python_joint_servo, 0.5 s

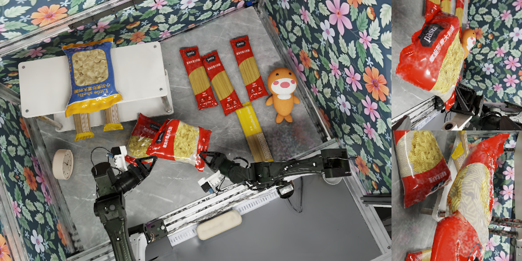R joints 73 54 22 14 34 -78, 186 -42 198, 77 58 -26, 23 13 96, 18. L joints -7 59 62 -52 54 -41, 225 141 298, 27 -84 -46, 5 -46 88, 82. Camera 51 44 1524, 17 -7 -98, -41 -91 0
right.servo_j([1.267, 0.946, 0.376, 0.252, 0.596, -1.354])
right.gripper.move(0.018)
left.servo_j([-0.117, 1.035, 1.085, -0.911, 0.946, -0.713])
left.gripper.move(0.082)

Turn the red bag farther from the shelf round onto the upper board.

right.servo_j([0.744, 0.782, 0.370, 0.264, -0.299, -1.587])
right.gripper.move(0.012)
left.servo_j([-0.131, 1.023, 1.093, -0.983, 1.014, -0.703])
